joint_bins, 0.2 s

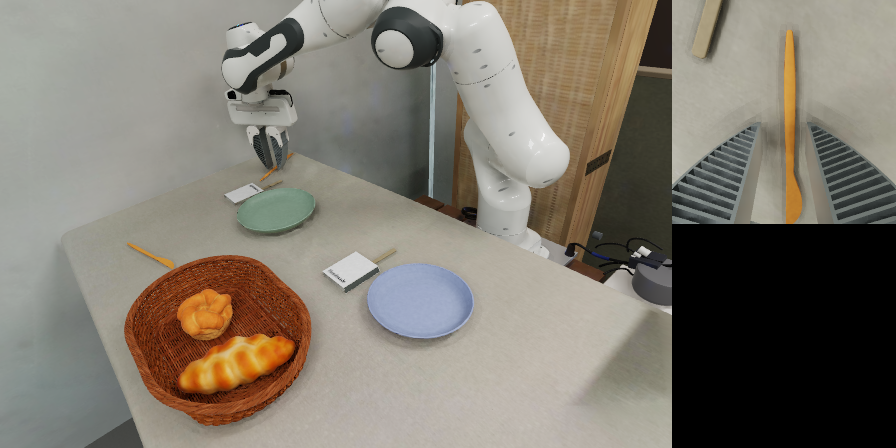R joints -22 25 -51 -99 20 113 -59, 253 -582 18, -2 1 -100, 44 -90 -2, 35. Camera 745 412 514, -47 -69 -56, -78 62 -11

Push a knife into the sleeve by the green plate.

128 128 128 127 128 129 128 105
